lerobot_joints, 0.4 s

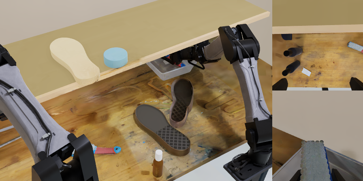R joints -16 139 88 28 -47 -14, 605 -354 75, 81 53 -26, 53 -84 -8, 43. L joints 13 77 98 -85 6 12, 272 360 310, 44 1 -90, 1 -100 -1, 92. Camera -364 356 854, 66 -39 -64, -51 -86 0
{"right_j1.pos": -16.2, "right_j2.pos": 138.7, "right_j3.pos": 88.2, "right_j4.pos": 27.7, "right_j5.pos": -47.4, "right_j6.pos": -13.8, "right_grip.pos": 47, "left_j1.pos": 13.3, "left_j2.pos": 76.6, "left_j3.pos": 97.9, "left_j4.pos": -84.7, "left_j5.pos": 6.1, "left_j6.pos": 11.7, "left_grip.pos": 100}

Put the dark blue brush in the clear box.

{"right_j1.pos": -14.8, "right_j2.pos": 141.8, "right_j3.pos": 90.5, "right_j4.pos": 27.4, "right_j5.pos": -43.6, "right_j6.pos": -17.0, "right_grip.pos": 40, "left_j1.pos": 13.3, "left_j2.pos": 76.6, "left_j3.pos": 97.9, "left_j4.pos": -84.7, "left_j5.pos": 6.1, "left_j6.pos": 11.7, "left_grip.pos": 100}
